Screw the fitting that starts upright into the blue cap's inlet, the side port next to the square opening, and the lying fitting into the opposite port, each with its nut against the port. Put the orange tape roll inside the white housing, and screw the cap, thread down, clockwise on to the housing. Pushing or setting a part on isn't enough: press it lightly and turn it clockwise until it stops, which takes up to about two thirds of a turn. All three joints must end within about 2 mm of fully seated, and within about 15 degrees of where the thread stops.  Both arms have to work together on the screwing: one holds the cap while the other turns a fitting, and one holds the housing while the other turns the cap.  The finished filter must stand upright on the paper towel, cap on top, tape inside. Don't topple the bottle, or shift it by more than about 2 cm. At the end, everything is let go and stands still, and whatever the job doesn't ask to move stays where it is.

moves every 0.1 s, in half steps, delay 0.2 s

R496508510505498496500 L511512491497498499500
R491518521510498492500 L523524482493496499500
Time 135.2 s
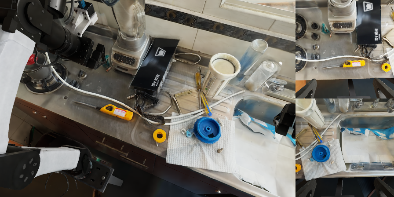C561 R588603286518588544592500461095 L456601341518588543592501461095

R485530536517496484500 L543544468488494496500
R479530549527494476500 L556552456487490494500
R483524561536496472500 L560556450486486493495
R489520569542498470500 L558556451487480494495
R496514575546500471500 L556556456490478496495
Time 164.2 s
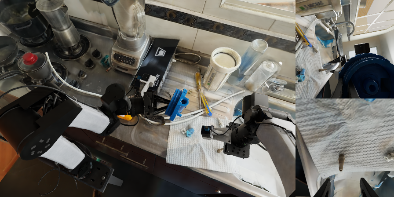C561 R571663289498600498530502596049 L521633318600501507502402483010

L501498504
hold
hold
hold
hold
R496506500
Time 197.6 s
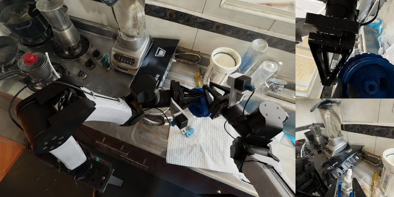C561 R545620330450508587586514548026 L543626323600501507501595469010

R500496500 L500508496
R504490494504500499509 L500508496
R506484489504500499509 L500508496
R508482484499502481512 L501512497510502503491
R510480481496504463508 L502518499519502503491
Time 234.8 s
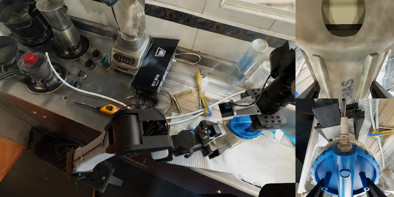C561 R575627301499600496505504600065 L570658299597505525525498403081

R497506499501660497490
R497510497501664497490
R497514499501662497490
R497514499501656497490
R497512499503640497490
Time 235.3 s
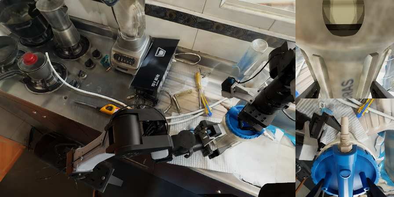C561 R574628299498600496583504556065 L570658299597505525525498403081

R498508501503626497490
R498512501503606497490
R498510501503590497490
R498512501503576497490
R498512501501568497490
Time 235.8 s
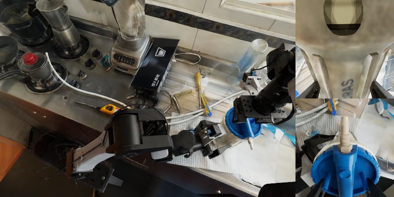C561 R573628299499600497599501487065 L570658299597505525525498403081

R500510500501566497490
R500512500501566497490
R500512500501566497490
R500510500501566497490
R500510500499566498490
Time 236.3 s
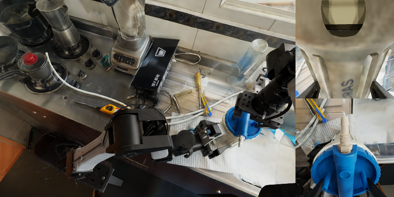C561 R572628299499600498588500452065 L570658299597505525526498403081

R502508499499566498490
R502508499499566496490
R502506499499566496490
R502508499499566496490
R502506499499568496490
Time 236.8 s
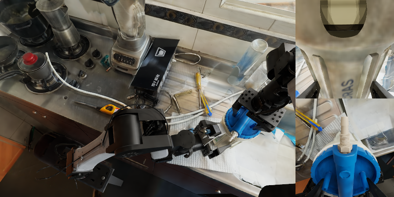C561 R571628300499600499567500426065 L570658299597505526526497403081

R502508499499570498490
R500500500500500500490
R500500500500500500490
hold
hold
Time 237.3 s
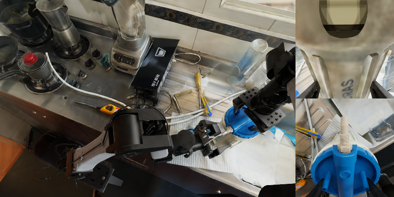C561 R571628300499600500550500413065 L570658300596505526526497403081

hold
R502500499499498498520 L501500497503502501515
R502500499499498498520 L501500497503502501515
R502500499500498500518 L501500497503502501514
R501498491 L498484512493496492500
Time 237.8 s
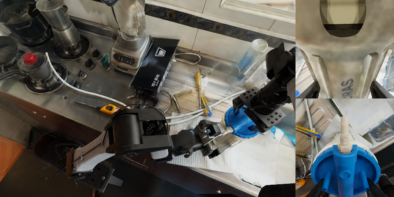C561 R571629302500600501550501414083 L570661298597509524523503403093

R500496489 L499480513489496489500
R500498489 L498480512488496487500
R501488491504500499500 L489478509488496492500
R499478492507500497500 L478476505490496496500
R498460490519500494500 L461470499492496501500
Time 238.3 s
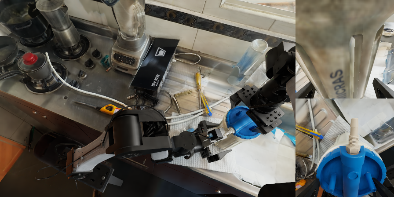C561 R571629302500600501552501414083 L570661297597510523523503403094

R498442486531500492500 L453450495494496500500
R495426472542500487500 L448428495494496502500
R491424461549502487500 L448422495493494505500
R488432455547502488500 L445422492494494511500
R491438461547502488500 L441426492492494518500
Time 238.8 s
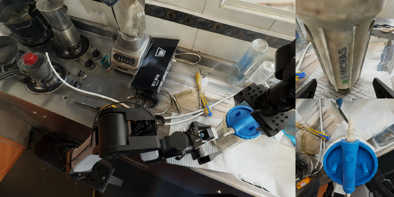C561 R570619299505598520552514416083 L559658295596518523523500403094

R496456474537502489500 L442436491492494523500
R498470486527502493500 L441450494493494525500
R502488499516502496500 L454476497493494525500
R504500505507500497500 L460500501495494524500
R504504505 L474514504495494519500
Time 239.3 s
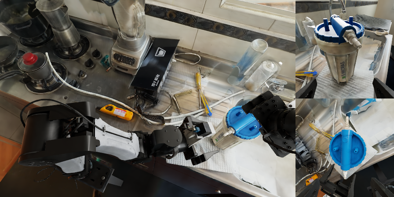C561 R568609292510591540554529421083 L550641292595525521522499402094

R503502503 L483510505498494512500
R503502501 L490498506500494504500
R503504501 L494486507499494498500
R504502499 L497480508500494496500
L499476507500494494500
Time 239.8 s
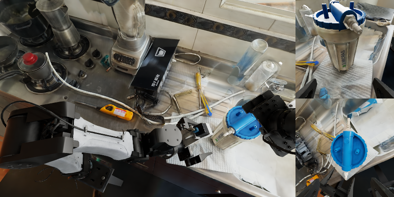C561 R568610293510591541554529421083 L547646292591536521522499403094

R502496499 L499476507501494493500
L500482506500494496500
L500490504
L501496502
hold
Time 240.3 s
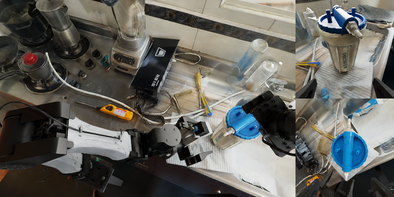C561 R568610293511590542554530422083 L546643292591534523525499403094

hold
L502496499
L502496499
L503496501
L502496499
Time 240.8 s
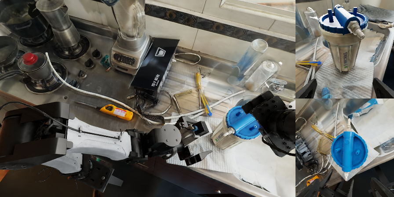C561 R568610293511590542554530422083 L546644293591534524526499403094

L502496499
L503496501
L502496499
hold
L503496501
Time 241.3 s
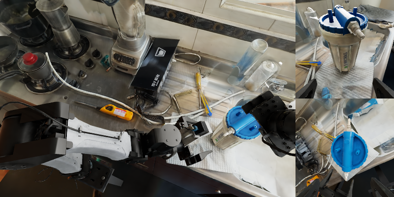C561 R568610293511590542554530422083 L546644293591534524526499403094

L502498499
hold
hold
hold
hold
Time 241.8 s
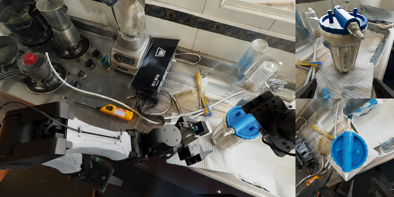C561 R568610293511590542554530422083 L546643293591534524526499403094

done
